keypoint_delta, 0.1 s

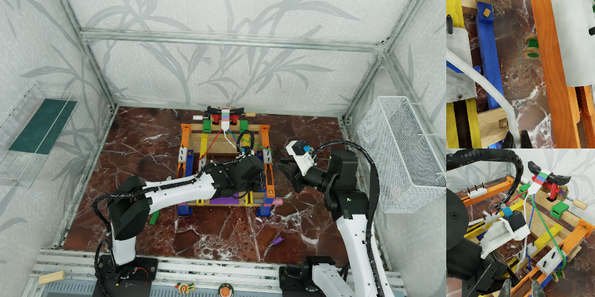R 178 670 410, -68 37 63, 68 0 73, 16. L 127 816 435, 53 71 46, 84 -52 -17, 5. Camera 967, 0 82 57, 100 0 0

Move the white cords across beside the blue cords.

R500500500503500503497500497 L500508503492501509499496507
